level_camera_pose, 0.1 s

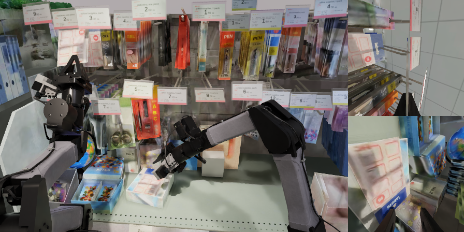R -56 523 795, -72 63 28, -59 -77 23, 36. L -278 119 712, -4 -82 57, -12 -56 -82, 2. Camera 642, 0 38 93, 100 0 0
R486631449428563528441423523036 L430530428496418557488444418002

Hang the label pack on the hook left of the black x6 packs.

L430530430496418558489443419000
